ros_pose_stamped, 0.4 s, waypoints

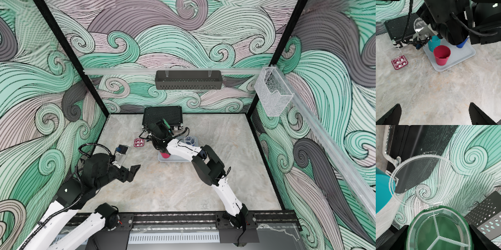R 486 66 183, 95 -8 -30, 30 53 80, 74. L 200 195 249, 71 -38 -59, -47 -88 0, 87. Camera -122 -56 898, 64 -2 -77, -1 -100 1
right_pose: {position: {x: 0.4858, y: 0.0665, z: 0.1834}, orientation: {x: 0.412, y: 0.695, z: 0.260, w: 0.529}}
right_gripper: {position: 0.0737}
left_pose: {position: {x: 0.1998, y: 0.1953, z: 0.2493}, orientation: {x: 0.866, y: -0.217, z: 0.437, w: 0.112}}
left_gripper: {position: 0.0875}

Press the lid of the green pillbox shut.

right_pose: {position: {x: 0.4830, y: 0.0640, z: 0.2070}, orientation: {x: 0.498, y: 0.689, z: 0.363, w: 0.380}}
right_gripper: {position: 0.0635}
left_pose: {position: {x: 0.1998, y: 0.1953, z: 0.2491}, orientation: {x: 0.866, y: -0.217, z: 0.437, w: 0.111}}
left_gripper: {position: 0.0882}
